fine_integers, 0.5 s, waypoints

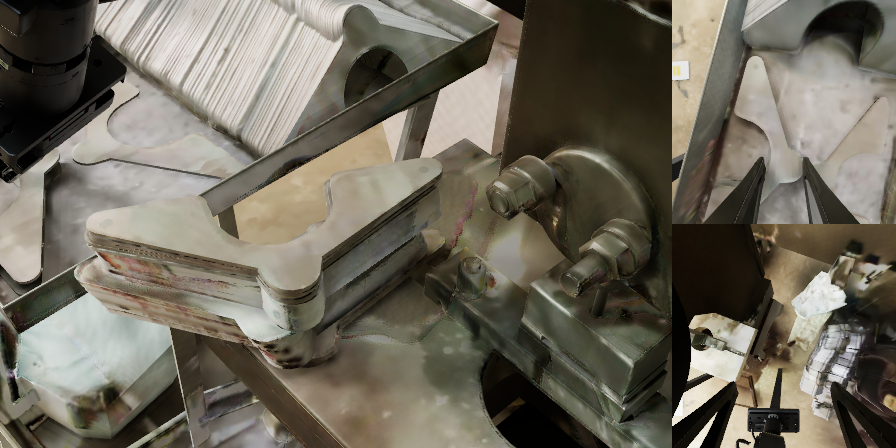R 279 -352 303, 47 1 -88, 1 -100 -1, 93. L 323 391 19, 9 41 -91, 99 -10 5, 39. Camera -26 -47 460, 62 34 -70, 49 -87 0
27946,-35162,30270,-30354,-140,-7667,9320,32258,39150,1862,-21018,-19168,-5149,3898

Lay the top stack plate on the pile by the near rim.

27944,-35150,30284,-30349,-146,-7674,9320,32181,39154,1108,-21010,-19133,-5070,5398
